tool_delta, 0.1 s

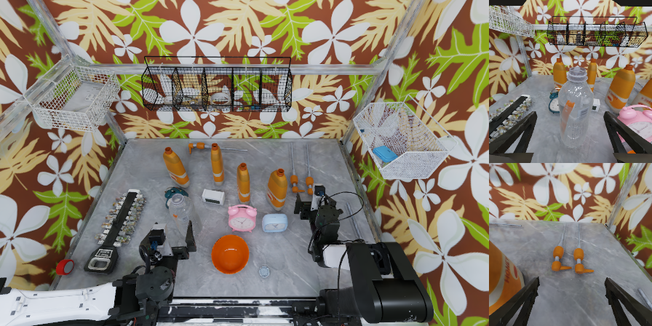R 253 705 408, 6 28 96, 100 -5 -5, 94. L -210 606 250, -5 5 100, 100 -2 6, 93. Camera 800, 0 78 63, 100 0 0

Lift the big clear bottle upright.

L490505498499499500500
